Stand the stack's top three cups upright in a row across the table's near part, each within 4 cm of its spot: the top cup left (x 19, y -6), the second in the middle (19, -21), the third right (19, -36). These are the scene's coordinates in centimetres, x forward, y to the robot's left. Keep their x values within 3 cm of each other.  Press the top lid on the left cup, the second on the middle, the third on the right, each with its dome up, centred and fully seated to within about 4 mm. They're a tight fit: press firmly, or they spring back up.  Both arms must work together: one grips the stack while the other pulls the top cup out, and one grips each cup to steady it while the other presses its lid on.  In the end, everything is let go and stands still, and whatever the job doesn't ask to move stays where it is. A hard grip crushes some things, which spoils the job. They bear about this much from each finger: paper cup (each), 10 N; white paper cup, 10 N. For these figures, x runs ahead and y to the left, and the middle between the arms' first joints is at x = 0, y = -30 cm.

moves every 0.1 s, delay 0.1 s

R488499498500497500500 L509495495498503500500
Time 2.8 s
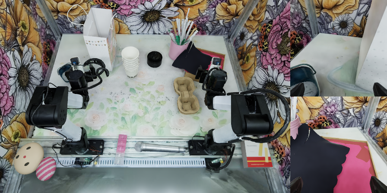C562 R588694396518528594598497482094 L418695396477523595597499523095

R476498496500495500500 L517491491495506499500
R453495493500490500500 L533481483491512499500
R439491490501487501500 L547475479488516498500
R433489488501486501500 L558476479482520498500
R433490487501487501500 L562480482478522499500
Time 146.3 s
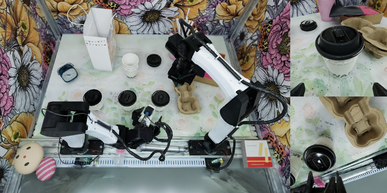C562 R538674354496600494586501449005 L511702334547533582586503450094

R503500495
R503500495
R503500495
R503500495
R503500495
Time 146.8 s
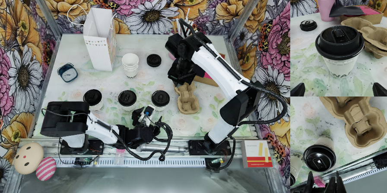C562 R538674354496600494586501449005 L511702334547533582586503450094

R503500495
R504500495
R504500495
R504500495
R504500495
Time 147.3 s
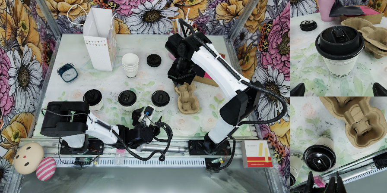C562 R538674354496600494586501449005 L511702334547533582586503450094

R504500495
done
